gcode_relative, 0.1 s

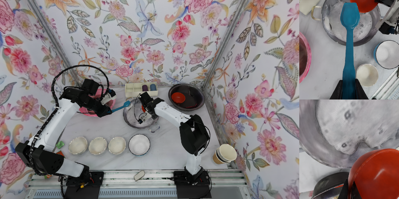R 383 -91 128, 50 -7 -87, 69 64 34, 6. L 298 167 256, 26 -38 -89, -74 -67 7, 19. Camera -125 -64 872, 64 0 -77, -1 -100 0

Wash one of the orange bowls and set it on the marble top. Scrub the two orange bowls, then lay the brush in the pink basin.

T1 G91 G1 X-2.2 Y4.0 Z-0.2 A-0.2 B0.1 C0.8 S0.0
T2 G91 G1 X1.4 Y-3.3 Z-1.6 A0.0 B0.1 C-0.2 S0.0
